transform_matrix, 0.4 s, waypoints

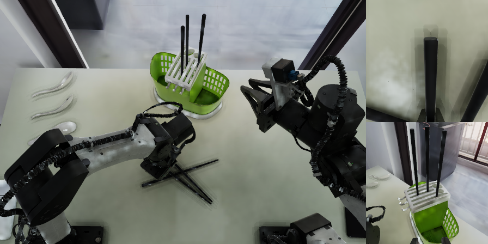R 294 -142 321, 74 62 -25, 65 -76 1, 21. L 199 52 13, -4 -6 -100, 79 -62 0, 7. Camera -21 2 840, 41 -1 -91, 0 -100 1
right matrix: 0.189 0.645 0.740 0.294 0.170 -0.764 0.623 -0.142 0.967 0.008 -0.254 0.321; gripper: 0.021
left matrix: 0.614 0.788 -0.043 0.199 0.786 -0.616 -0.060 0.052 -0.074 0.003 -0.997 0.013; gripper: 0.007

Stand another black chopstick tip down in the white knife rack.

right matrix: 0.190 0.645 0.740 0.294 0.170 -0.764 0.623 -0.142 0.967 0.008 -0.255 0.320
left matrix: 0.677 0.732 0.073 0.206 0.735 -0.667 -0.126 0.056 -0.044 0.139 -0.989 0.050; gripper: 0.000
